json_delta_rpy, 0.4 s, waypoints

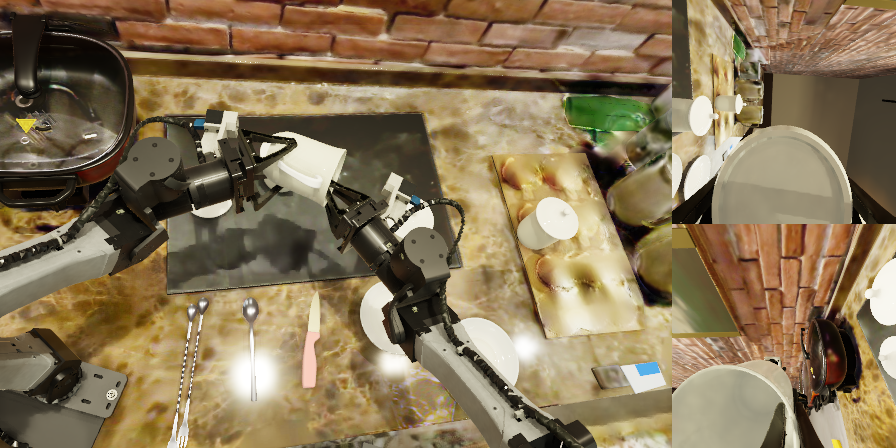R 352 -2 269, 58 81 -2, -3 -1 -100, 9. L 351 66 301, 63 -77 3, 3 7 100, 78. Camera 1 14 862, 45 -7 -89, 25 -95 20

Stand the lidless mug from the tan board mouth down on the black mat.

{"right": {"position": {"x": -6.1, "y": -36.2, "z": -1.0}, "rotation": {"roll": -0.4, "pitch": 0.3, "yaw": 0.2}, "grip": 0.52}, "left": {"position": {"x": 4.4, "y": 18.3, "z": -9.0}, "rotation": {"roll": 2.0, "pitch": -0.7, "yaw": -1.0}, "grip": 0.40}}
